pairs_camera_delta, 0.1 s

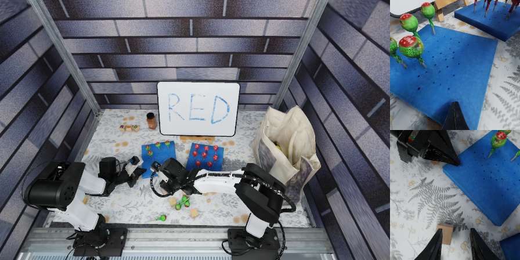R -132 226 836, -52 20 83, 52 -69 50, 36. L -253 203 927, 68 -10 73, 60 64 -47, 0. Camera 873, 0 -64 -77

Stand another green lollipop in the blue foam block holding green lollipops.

R: position x=+6 y=+28 z=-27 rotation rx=-2.6 ry=+3.4 rz=-7.4 grip=-1 | L: position x=-2 y=+15 z=+3 rotation rx=-3.6 ry=-0.7 rz=+0.0
